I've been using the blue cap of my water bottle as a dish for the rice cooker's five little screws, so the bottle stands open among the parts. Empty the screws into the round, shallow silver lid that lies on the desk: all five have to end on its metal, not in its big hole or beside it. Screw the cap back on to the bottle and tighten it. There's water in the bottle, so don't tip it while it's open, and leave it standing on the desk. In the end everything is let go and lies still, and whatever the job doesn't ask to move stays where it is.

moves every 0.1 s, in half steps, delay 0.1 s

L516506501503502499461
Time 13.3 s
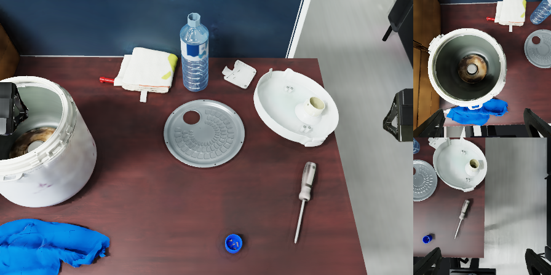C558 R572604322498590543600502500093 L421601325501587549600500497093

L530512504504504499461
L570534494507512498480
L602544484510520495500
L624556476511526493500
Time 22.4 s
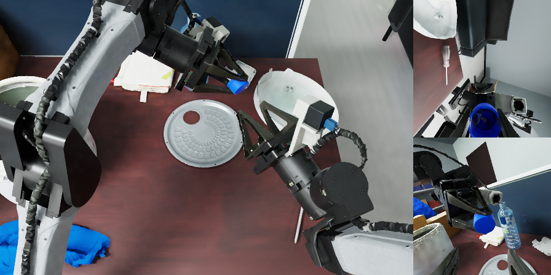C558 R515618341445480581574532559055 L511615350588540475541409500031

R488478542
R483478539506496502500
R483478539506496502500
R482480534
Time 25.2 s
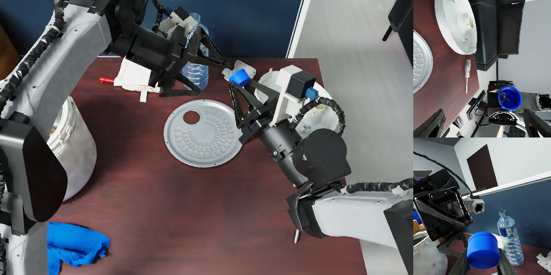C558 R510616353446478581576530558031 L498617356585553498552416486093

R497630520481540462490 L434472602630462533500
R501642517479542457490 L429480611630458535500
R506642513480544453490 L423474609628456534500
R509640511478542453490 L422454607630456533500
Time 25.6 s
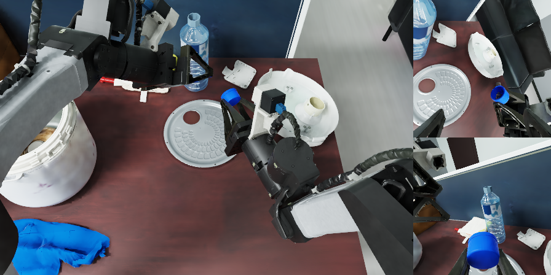C558 R508632356456493590587523544031 L491622362575559531566437459093

R506618508481536456490 L425440593627458530500
R504594508485530461490 L427432581620460527500
R503560505492522472490 L436434565602464524500
R502542501494514479490 L447434552587470518500
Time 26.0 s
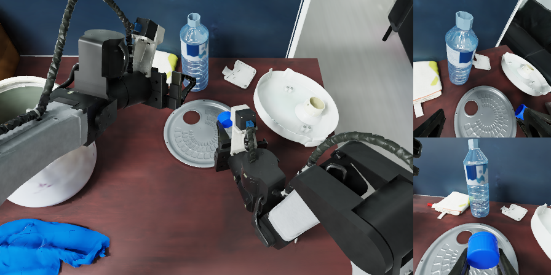C558 R507654358473513595596506526031 L480633371556546569583476449093

R503524497496508486490 L460430537566476511500
R501512496499504491490 L472438528548482508500
R497510495500502494490 L480444521535486503500
R496508494 L484452516525490502500
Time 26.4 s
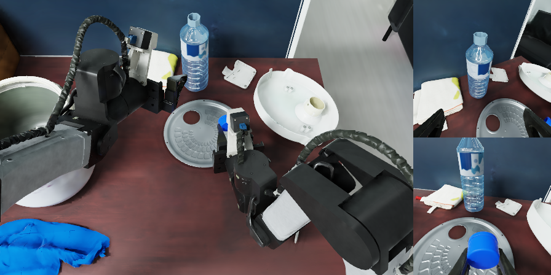C558 R508657359479516596598501521031 L476631375547532582587494452093

R496508494 L487462513518492502500
R496506494 L489466509516494501500
R496504494 L491468509515494501500
R497502495 L491468509513494500500
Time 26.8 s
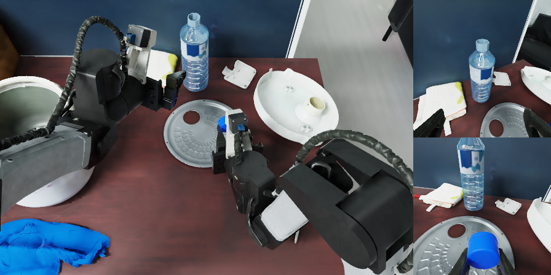C558 R508658358479517596598499521031 L476630376546529584588497453093

L491474508511494499500
L494478504509496499500
L495482503506496500500
L498488499
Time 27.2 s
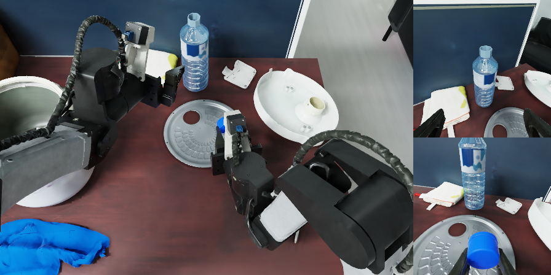C558 R507659358479517596598498521031 L475627377544525586589499455093

L499492497
L501494498
L501494498
L501494496
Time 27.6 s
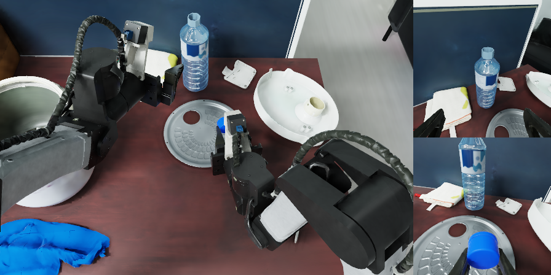C558 R507658358479516596598499521031 L474627377543524587590499456093

L501494496
L501496498
hold
L500504500
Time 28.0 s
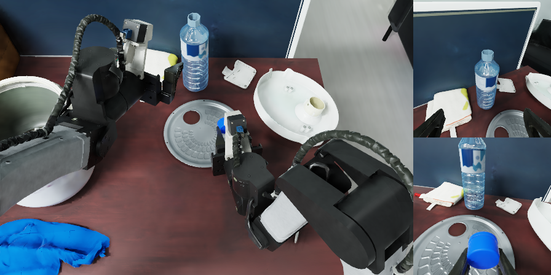C558 R507659358479516596598498521031 L474626377543523587590500456093

L501504498
L501504498
L501504498
L500504500
hold
L500504500
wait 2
R499528496484500497490
R498556493467500491490
R499572489449500487490
R497568491439500486490
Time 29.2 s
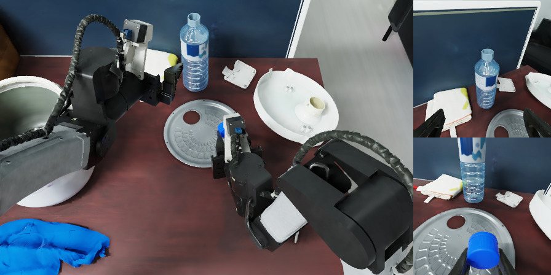C558 R508664357480525595598497521031 L474626377543524587590500456093

R495538496441500489490
R497526497440500490490
R504524495441500489490
R508528490441500489490
